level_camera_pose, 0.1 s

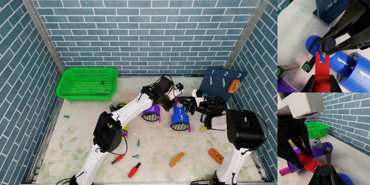R 240 737 541, -87 1 50, 50 1 87, 18. L 182 743 520, 57 76 32, 50 -1 -86, 23. Camera 886, 0 78 63, 100 0 0
R560684385413501550550501587018 L545686380557576532550499414023

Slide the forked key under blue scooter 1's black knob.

R560684386414501551551502586000 L547690377555578529548499412000
